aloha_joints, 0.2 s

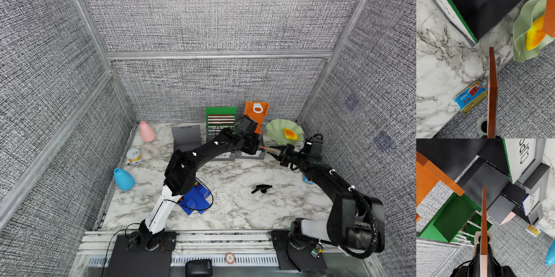R joints -11 73 39 0 -51 110, 348 -239 188, 66 65 -37, -69 34 -64, 24. L joints -49 131 122 -33 14 -108, 376 -187 188, 29 -69 -66, 68 -33 65, 4. Camera -156 56 856, 66 1 -75, -1 -100 -2
[-0.851, 2.282, 2.126, -0.582, 0.249, -1.888, 0.04, -0.193, 1.277, 0.684, -0.008, -0.890, 1.917, 0.26]

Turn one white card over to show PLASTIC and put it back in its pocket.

[-0.851, 2.282, 2.126, -0.582, 0.249, -1.888, 0.00, -0.223, 1.255, 0.692, -0.062, -0.904, 1.886, 0.27]
